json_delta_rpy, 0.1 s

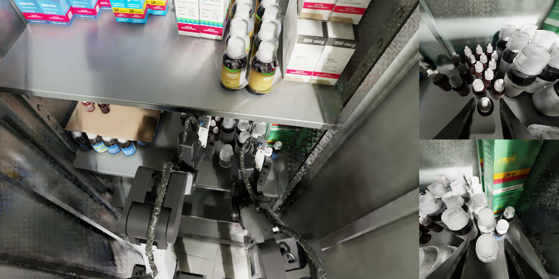R 386 -85 95, 86 -23 -46, -27 -96 -1, 57. L 459 83 57, 87 -20 -45, -22 -97 0, 41. Camera -3 9 843, 50 7 -87, 14 -99 0

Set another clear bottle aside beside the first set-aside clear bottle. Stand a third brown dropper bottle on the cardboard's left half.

{"right": {"grip": 0.59}, "left": {"position": {"x": 0.3, "y": 0.0, "z": 0.5}, "grip": 0.43}}
